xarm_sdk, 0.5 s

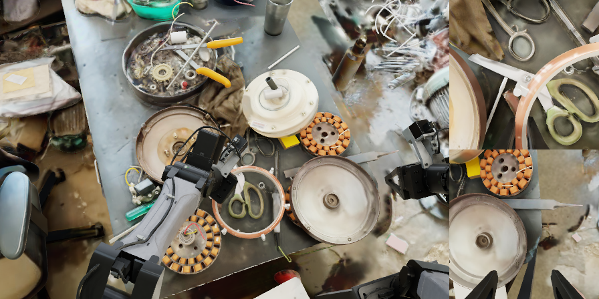R 223 -357 151, 41 15 -90, -1 -99 -17, 60. L 357 4 53, 20 -39 -90, -84 -54 5, 13. Camera 77 84 924, 37 -11 -92, -28 -96 0
right.set_servo_cartesian([223.1, -357.3, 150.6, -169.5, -23.9, -5.0])
right.set_gripper_position(550)
left.set_servo_cartesian([356.7, 3.8, 53.1, 177.0, -25.5, -56.1])
left.set_gripper_position(120)

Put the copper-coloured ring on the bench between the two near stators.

right.set_gripper_position(552)
left.set_servo_cartesian([356.2, 5.1, 30.9, 176.4, -23.3, -54.8])
left.set_gripper_position(0)
